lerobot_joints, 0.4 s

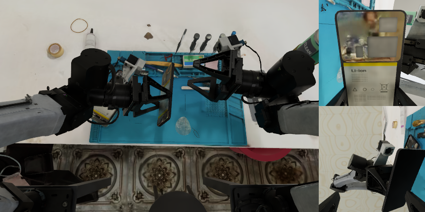R joints 9 101 26 72 -71 89, 295 -102 167, 18 98 -1, -3 0 -100, 94. L joints -35 100 41 26 48 -69, 254 -24 108, 3 -93 -37, 10 -37 92, 68. Camera 93 -18 587, 29 0 -96, -1 -100 0
{"right_j1.pos": 8.9, "right_j2.pos": 100.7, "right_j3.pos": 26.4, "right_j4.pos": 72.0, "right_j5.pos": -70.7, "right_j6.pos": 89.2, "right_grip.pos": 99, "left_j1.pos": -35.4, "left_j2.pos": 100.5, "left_j3.pos": 40.9, "left_j4.pos": 26.0, "left_j5.pos": 47.7, "left_j6.pos": -69.2, "left_grip.pos": 72}

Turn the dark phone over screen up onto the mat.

{"right_j1.pos": 8.9, "right_j2.pos": 100.7, "right_j3.pos": 26.4, "right_j4.pos": 72.0, "right_j5.pos": -70.7, "right_j6.pos": 89.2, "right_grip.pos": 100, "left_j1.pos": -34.8, "left_j2.pos": 109.8, "left_j3.pos": 39.6, "left_j4.pos": 68.6, "left_j5.pos": 55.3, "left_j6.pos": -90.1, "left_grip.pos": 59}
